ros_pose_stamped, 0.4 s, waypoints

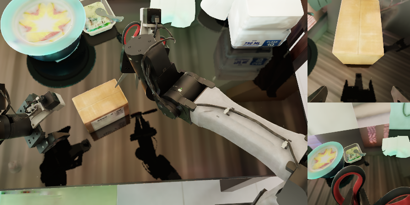R 405 -5 261, 88 22 -42, 12 -96 -26, 9. L 269 212 99, 32 -63 -71, -88 -47 1, 92. Camera -4 -4 858, 38 -5 -92, -6 -100 4
right_pose: {position: {x: 0.4048, y: -0.0054, z: 0.2608}, orientation: {x: -0.843, y: 0.018, z: -0.519, w: 0.143}}
right_gripper: {position: 0.0093}
left_pose: {position: {x: 0.2685, y: 0.2116, z: 0.0986}, orientation: {x: 0.792, y: -0.476, z: 0.324, w: 0.200}}
left_gripper: {position: 0.0918}

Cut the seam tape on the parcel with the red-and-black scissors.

right_pose: {position: {x: 0.3923, y: 0.0561, z: 0.2909}, orientation: {x: -0.789, y: -0.035, z: -0.588, w: 0.177}}
right_gripper: {position: 0.0000}
left_pose: {position: {x: 0.2685, y: 0.2116, z: 0.0985}, orientation: {x: 0.792, y: -0.476, z: 0.324, w: 0.200}}
left_gripper: {position: 0.0920}
